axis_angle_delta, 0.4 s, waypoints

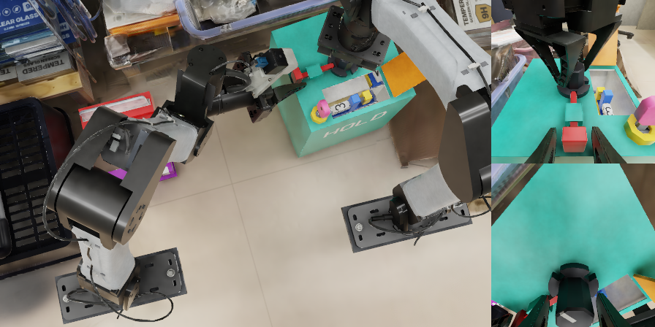R 276 -203 274, 0 -1 -100, -55 -83 1, 47. L 264 -113 262, 10 -96 -28, -99 -11 1, 36. Camera -8 36 1157, 16 -4 -99, -23 -97 0

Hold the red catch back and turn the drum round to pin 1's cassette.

right position: 0.0 0.1 0.0; rotation: 0.11 -0.01 -0.99 4.4; gripper: 0.3
left position: 0.1 0.0 0.0; rotation: 0.38 -0.65 0.66 0.2; gripper: 0.0
